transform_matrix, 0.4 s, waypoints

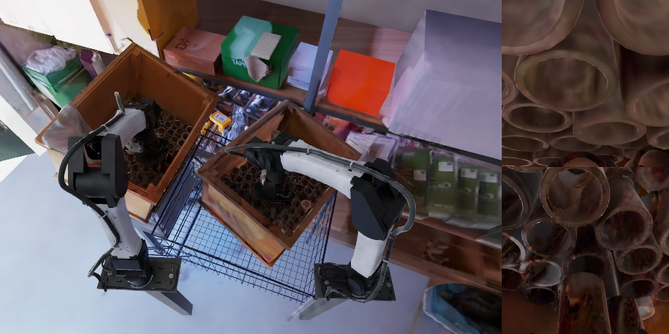R 168 -46 935, -29 10 -95, 11 -98 -14, 56. L 340 315 894, -2 0 -100, 95 -31 -2, 27. Camera -179 0 1715, 54 1 -84, 4 -100 1
right matrix: 0.950 0.115 -0.291 0.168 0.151 -0.983 0.103 -0.046 -0.274 -0.142 -0.951 0.935; gripper: 0.056
left matrix: 0.313 0.950 -0.024 0.340 0.950 -0.313 0.002 0.315 -0.006 -0.023 -1.000 0.894; gripper: 0.027

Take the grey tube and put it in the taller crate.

right matrix: 0.956 0.100 -0.275 0.168 0.137 -0.984 0.117 -0.043 -0.258 -0.149 -0.954 0.927; gripper: 0.055
left matrix: 0.311 0.950 -0.027 0.338 0.950 -0.311 -0.002 0.313 -0.010 -0.025 -1.000 0.883; gripper: 0.000
